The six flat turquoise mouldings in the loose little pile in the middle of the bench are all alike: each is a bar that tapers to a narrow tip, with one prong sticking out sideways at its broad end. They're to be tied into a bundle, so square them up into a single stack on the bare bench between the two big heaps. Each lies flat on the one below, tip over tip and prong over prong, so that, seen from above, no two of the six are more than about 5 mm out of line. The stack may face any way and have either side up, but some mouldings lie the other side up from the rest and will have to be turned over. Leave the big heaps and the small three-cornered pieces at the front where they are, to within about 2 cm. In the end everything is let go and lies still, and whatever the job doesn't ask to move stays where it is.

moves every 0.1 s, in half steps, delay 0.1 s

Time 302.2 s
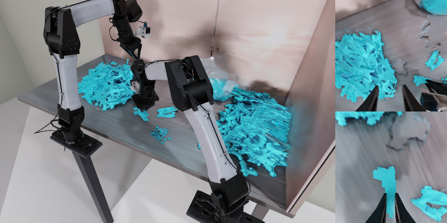C538 R471642433481593532584498554016 L461598478515595527567511426042

R500534500496506499490
R500540498496506499504
R503540496494504499500
R505540495494504497500
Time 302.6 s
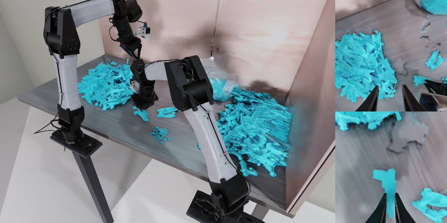C538 R470642434481592533584498554016 L461598478515595527567511426042

R503536494494504497490
R505536495494504497490
R503536494492504498504
R505536493492504498500
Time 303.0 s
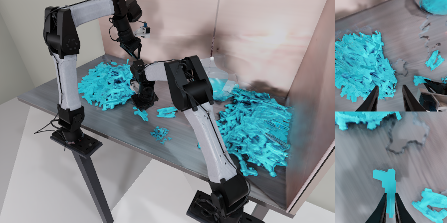C538 R470643434481592534584498553016 L461598478515595527567511426042

R503534494492504498500
R505530495494502497490
R503524496
R502510498498500500504
